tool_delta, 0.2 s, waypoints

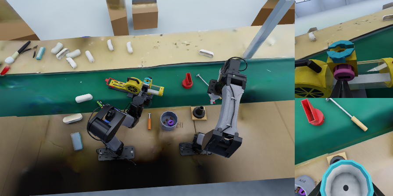R 344 750 450, 12 93 35, 96 -1 -29, 56. L -31 871 536, 24 22 95, 94 17 -28, 3. Camera 982, -2 88 48, 100 2 0

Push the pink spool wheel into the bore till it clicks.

R500500500500500500458 L498501510500497501499
